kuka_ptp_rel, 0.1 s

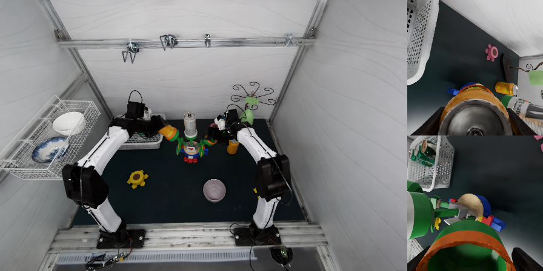R joints 14 105 90 -42 -32 22, 424 -106 193, 33 62 -71, 16 -78 -61, 87. L joints -14 101 97 -41 19 -41, 459 145 254, 57 -47 -68, 13 -76 64, 66. Camera -135 -60 882, 65 -1 -76, -2 -100 0

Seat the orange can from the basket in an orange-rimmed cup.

R: PTP_REL {A1 -0.47, A2 -0.81, A3 0.10, A4 -1.29, A5 -0.26, A6 -0.55}
R: GRIP(88.2)
L: GRIP(25.2)
